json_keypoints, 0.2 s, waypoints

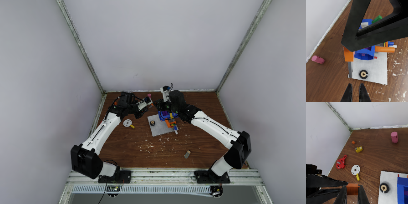R 362 44 307, 60 67 -44, 42 -73 -54, 17. L 346 106 262, 44 -65 -62, -89 -40 -21, 12. Camera -130 49 910, 64 2 -77, 0 -100 -2
{"right": {"points": [290.1, -35.9, 359.9, 354.3, 57.8, 317.1, 369.9, 30.6, 297.1]}, "left": {"points": [293.2, 183.7, 335.9, 331.6, 99.2, 258.1, 360.4, 112.2, 264.9]}}

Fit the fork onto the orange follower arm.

{"right": {"points": [315.1, -38.1, 349.3, 391.1, 29.8, 285.1, 398.7, 10.5, 277.4]}, "left": {"points": [291.6, 207.9, 357.3, 330.9, 129.8, 273.6, 358.5, 143.8, 279.4]}}
